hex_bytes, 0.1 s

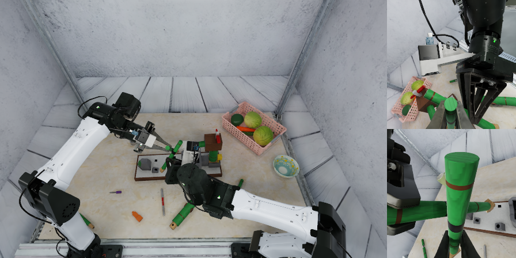R -82 594 366, -55 27 79, 74 59 32, 13. L -87 530 375, 90 34 -27, -41 48 -77, 13. Camera 881, 0 76 65, 100 0 0

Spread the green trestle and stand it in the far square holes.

8008027FC800800800FFF800800800800800800FFF
